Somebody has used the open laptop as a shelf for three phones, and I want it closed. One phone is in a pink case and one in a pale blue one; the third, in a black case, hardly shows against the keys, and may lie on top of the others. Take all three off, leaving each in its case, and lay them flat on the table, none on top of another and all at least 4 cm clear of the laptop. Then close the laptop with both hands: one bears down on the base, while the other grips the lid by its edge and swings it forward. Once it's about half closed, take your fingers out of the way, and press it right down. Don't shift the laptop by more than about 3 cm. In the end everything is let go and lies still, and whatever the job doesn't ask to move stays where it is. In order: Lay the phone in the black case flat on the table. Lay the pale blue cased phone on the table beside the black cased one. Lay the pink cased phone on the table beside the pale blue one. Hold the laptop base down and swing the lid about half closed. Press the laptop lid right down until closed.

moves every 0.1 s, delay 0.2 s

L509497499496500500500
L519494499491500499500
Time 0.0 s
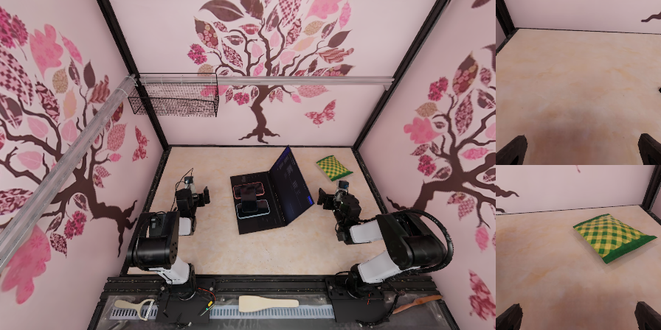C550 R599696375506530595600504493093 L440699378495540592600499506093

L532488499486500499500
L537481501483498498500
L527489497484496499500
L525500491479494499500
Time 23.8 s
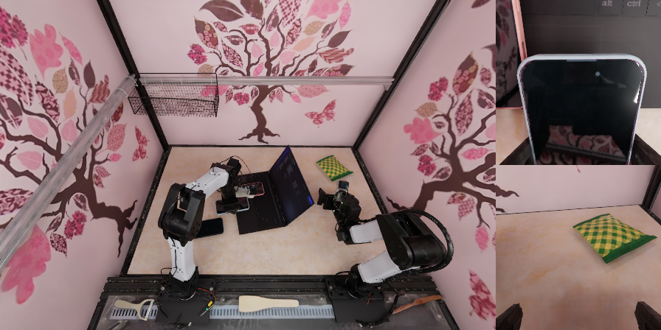C550 R599696375506530595600504493093 L482706361512599500518498402074

L459492502502504498490
L460493501502504498490
L460498501502504499490
L462502500501504499490
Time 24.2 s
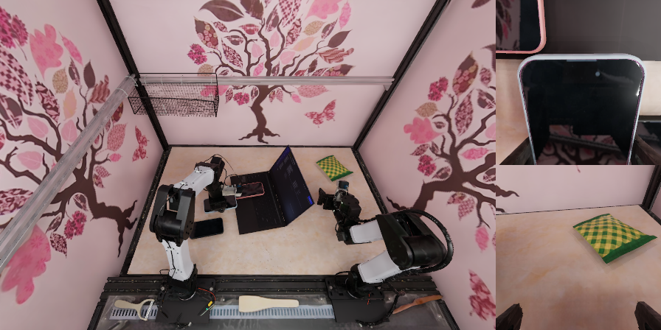C550 R599696375506530595600504493093 L468705363512599501519499402074

L466505500501504499490
L477503501502504498490
L486508501502504498490
L492513501501503498490
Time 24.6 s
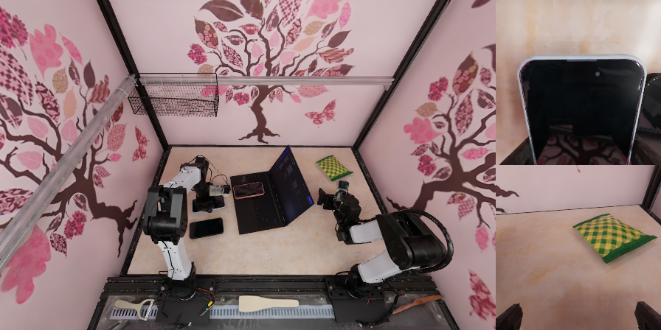C550 R599696375506530595600504493093 L455707364512599501518499402074

L494515501
L494515502
L494516502
L495515501
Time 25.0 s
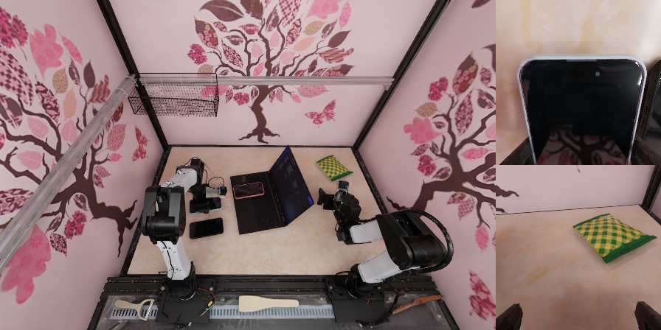C550 R599696375506530595600504493093 L452710364513599502516500401074

L496514500
L496513500
L496513500
L496512499
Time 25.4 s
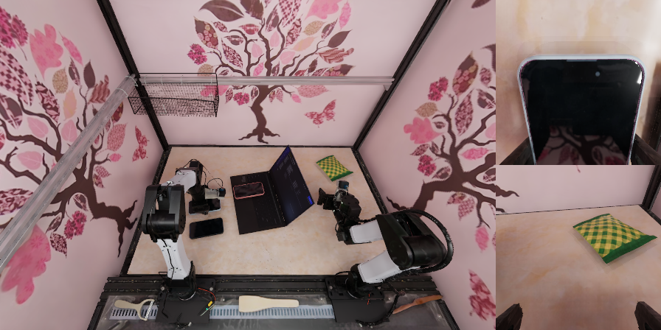C550 R599696375506530595600504493093 L451713364513599503516501401074

L497510499
L498507499
L499506499
L500505498
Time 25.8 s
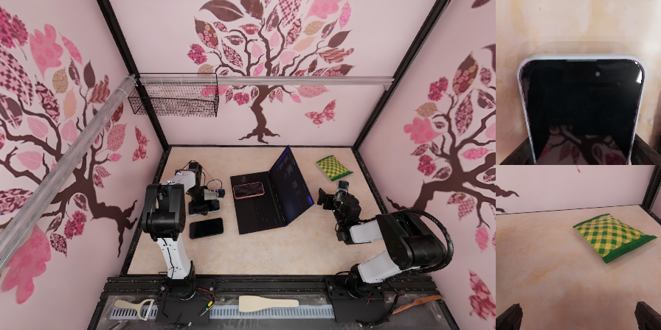C550 R599696375506530595600504493093 L450715364513599503516501401074

L500505498
L500505498
L499505498
L499502499
hold
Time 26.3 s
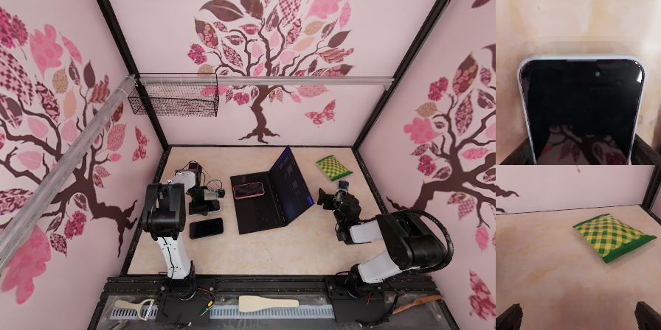C550 R599696375506530595600504493093 L450716364514599502516500401074

hold
hold
L500492500500500500519
L500485500500500500519
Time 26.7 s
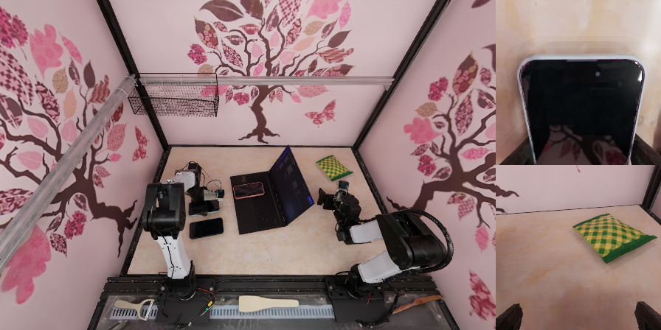C550 R599696375506530595600504493093 L449716364514599502516500401074

L500469501500500501515
L500454502
L511448507
L523449509
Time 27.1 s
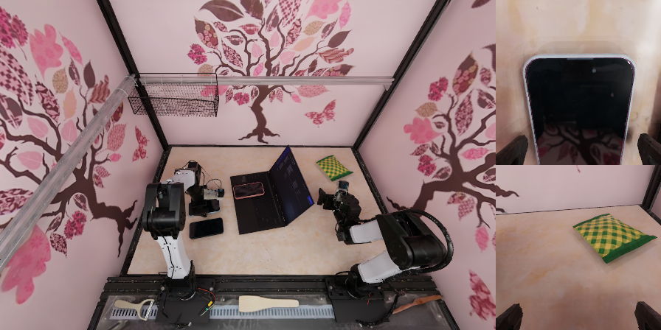C550 R599696375506530595600504493093 L450713365515599501516498401092

L534465511
L541481511
L538494510497497501500
L536502512497496501500
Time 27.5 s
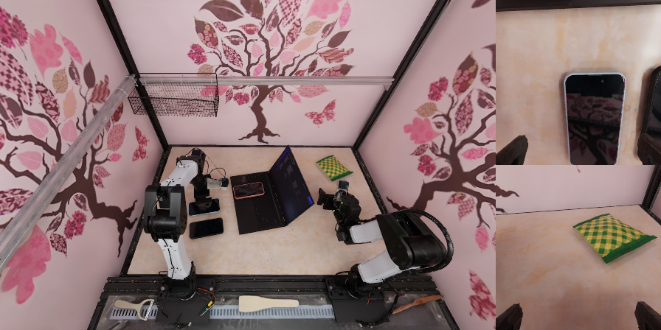C550 R599696375506530595600504493093 L457699370515599505513503401092

L536503515497495501500
L537500517499495501500
L539499519500496502500
L539499518499496502500
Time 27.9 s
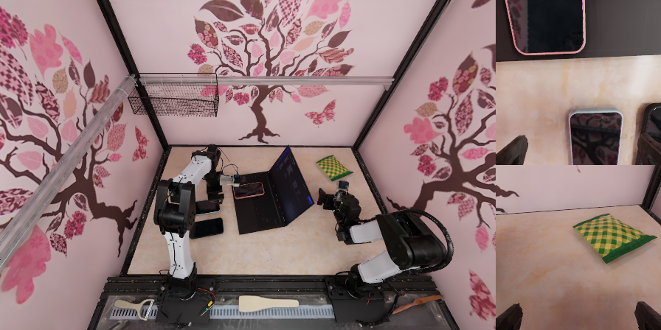C550 R599696375506530595600504493093 L470700374515599502513500401092

L537500518499496502500
L536502517499496502500
L534504515499496503500
L532505514499496503500
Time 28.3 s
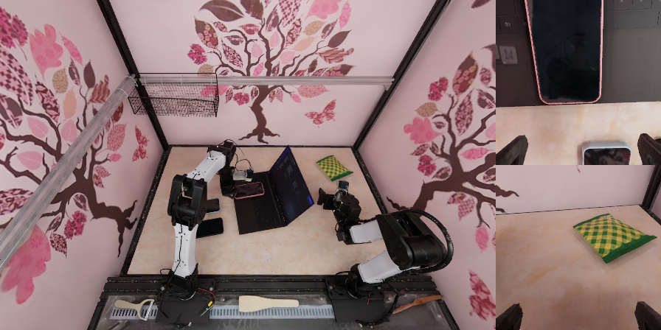C550 R599696375506530595600504493093 L483700380516599502514500401092

L523504510499496503500
L517505508499496503500
L513505507500497503500
L514506508500497503500
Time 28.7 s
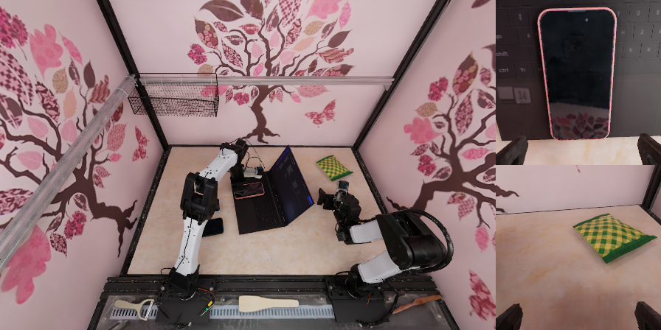C550 R599696375506530595600504493093 L494701384516599502515499401092

L514507506500498503500
L512506505500498503500
L509505504501498503500
L508503505501498503500
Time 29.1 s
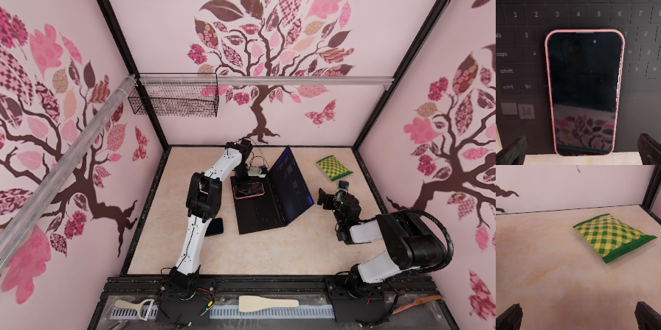C550 R599696375506530595600504493093 L498703387516599501516499401092

L508503505501499503500
L508503506501499503500
L507504504501499503500
L504503502501499503500
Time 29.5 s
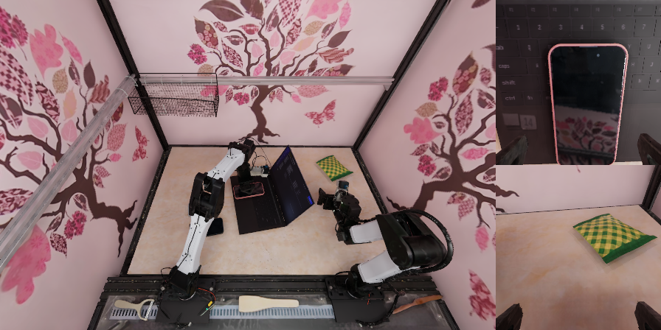C550 R599696375506530595600504493093 L501704388516599501517499401092

L502502501501499503500
L501501502501499503500
L501501502501499503500
L501501502501499503500
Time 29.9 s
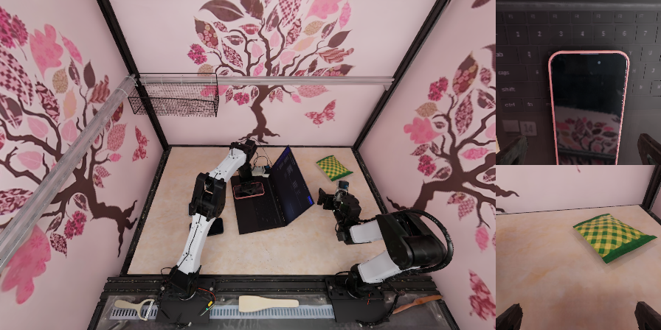C550 R599696375506530595600504493093 L502705388516599501516498401092

L501501502501499503500
L500501501501499503500
hold
hold
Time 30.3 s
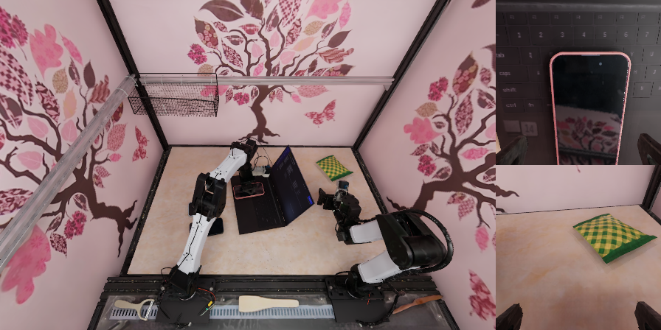C550 R599696375506530595600504493093 L503705388515599501517499401092

hold
hold
hold
hold
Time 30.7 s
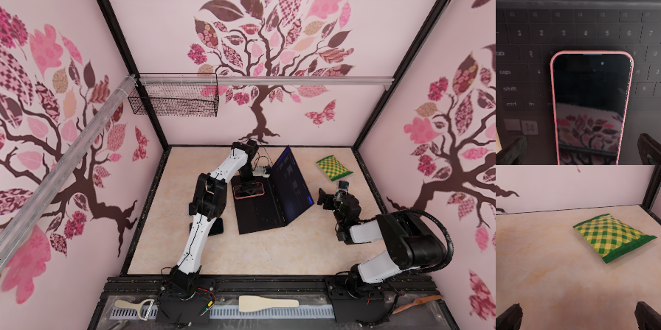C550 R599696375506530595600504493093 L502705389513599502518500402092

L500507498
L499513497
L499517496
L500514497
L501507500503501498500
L502503501504501498500
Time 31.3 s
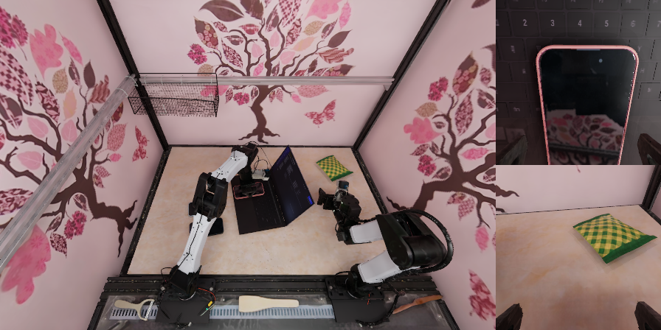C550 R599696375506530595600504493093 L501710387512599499518497402092

L502500501504502498500
L502498501504502498500
L502500501504502498500
L502501500503502498500
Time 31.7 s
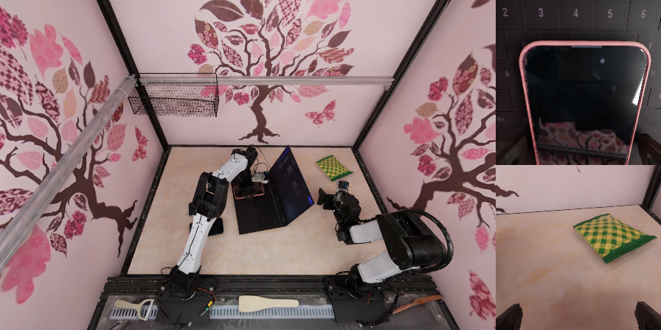C550 R599696375506530595600504493093 L501714386512599499518497402092

L502500500503502498500
L502500500
L502500500
L502500501
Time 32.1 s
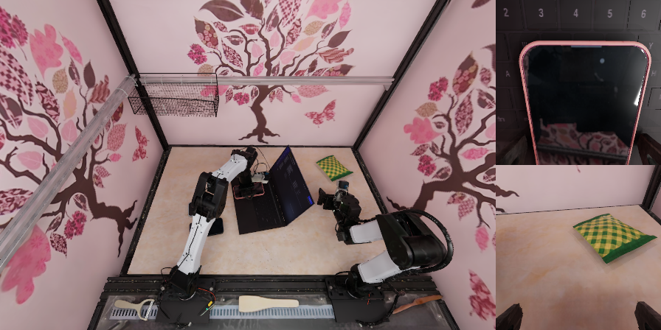C550 R599696375506530595600504493093 L501714386512599501518498402092

hold
L502500500
L502500500
L502500501
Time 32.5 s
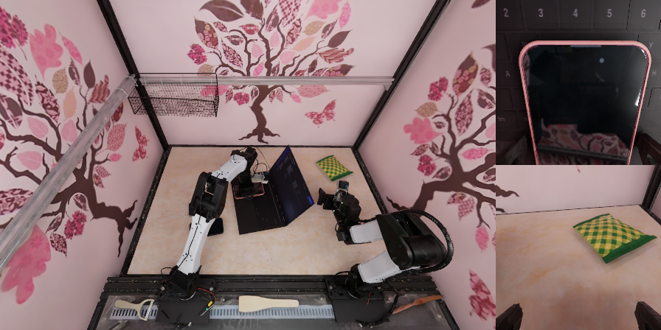C550 R599696375506530595600504493093 L501714386513599501517499402092

L502499500
L502499501
L502499500
L502499500
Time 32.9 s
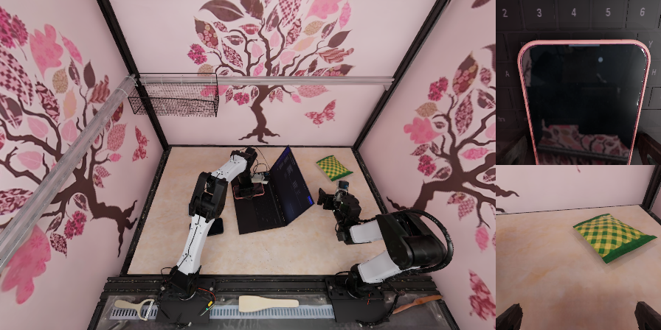C550 R599696375506530595600504493093 L501714386513599502516500401092

hold
L501499499499499500463
L501499499499499500463
L500499500499498501481
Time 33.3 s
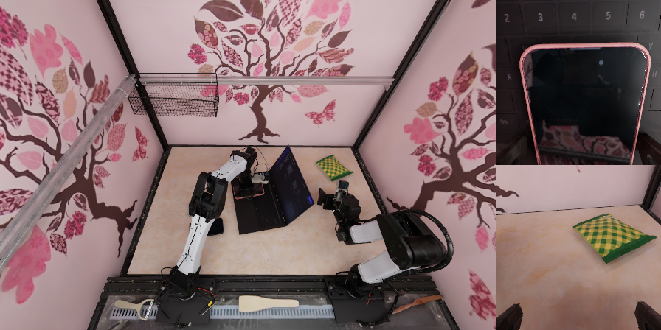C550 R599696375506530595600504493093 L501714386514599503515501401083

L498500498498498501482
L498500499498498501482
hold
L499487501
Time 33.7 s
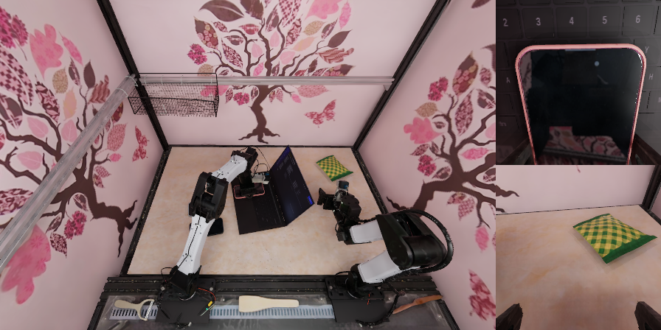C550 R599696375506530595600504493093 L502714386514599502515500401075

L499475501
L488469499
L477468497
L478476494
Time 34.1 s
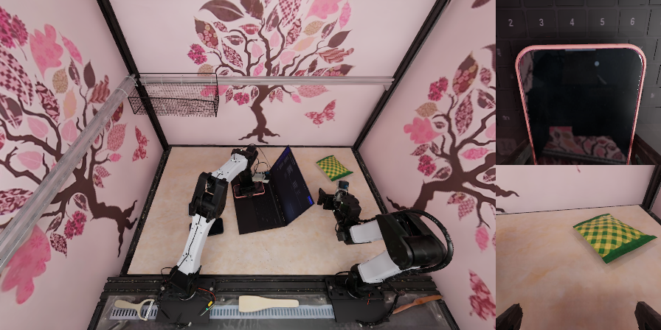C550 R599696375506530595600504493093 L502711386513599501516499401075

L483476496
L491477499504501498490
L496479499504502498490
L497481500504502498490
